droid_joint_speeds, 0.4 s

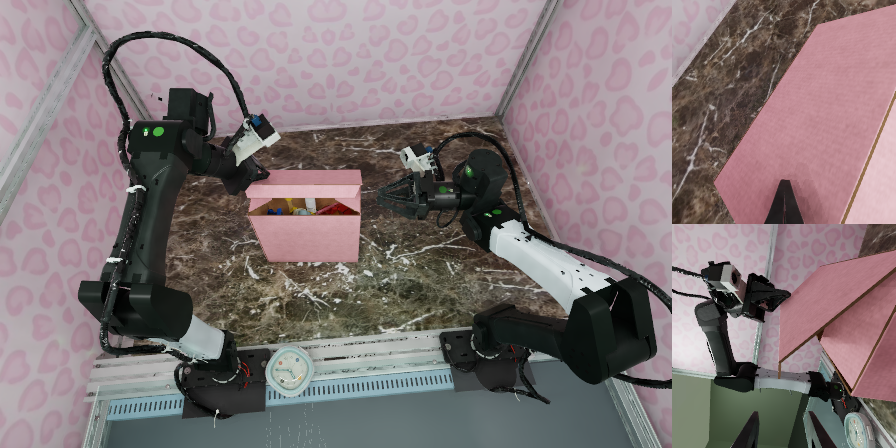R joints 16 65 40 23 -69 76, 238 -72 298, 9 100 -1, 19 -3 -98, 34. L joints -8 88 101 -76 33 49, 316 164 302, 29 -60 -74, -90 -43 -1, 0. Camera -164 39 869, 52 -2 -85, -8 -100 -3

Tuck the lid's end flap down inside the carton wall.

[0.15, 0.09, 0.15, -0.01, 0.21, 0.04, 0.62, 0.01, 0.00, 0.00, 0.00, 0.01, 0.00, 1.00]
